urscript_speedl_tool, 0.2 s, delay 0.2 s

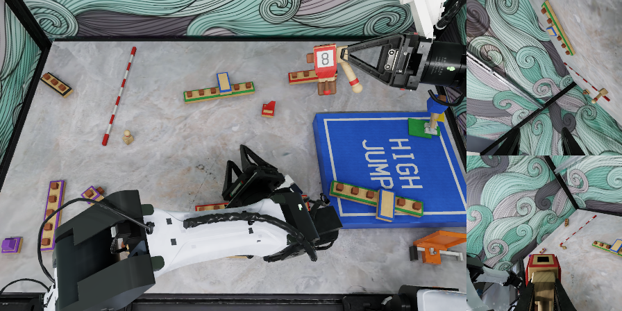R 169 354 347, -96 11 27, 28 62 73, 21. L 9 546 270, -32 20 93, -52 78 -35, 43. Camera 717, 0 89 45, 100 0 0

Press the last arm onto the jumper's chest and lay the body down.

speedl(in_tool([-0.052, 0.041, 0.007, 0.00, 0.02, -0.03]), a=5) # right
rq_move(233) # right
speedl(in_tool([-0.020, 0.022, 0.060, -0.11, -0.10, -0.61]), a=5) # left
rq_move(141) # left
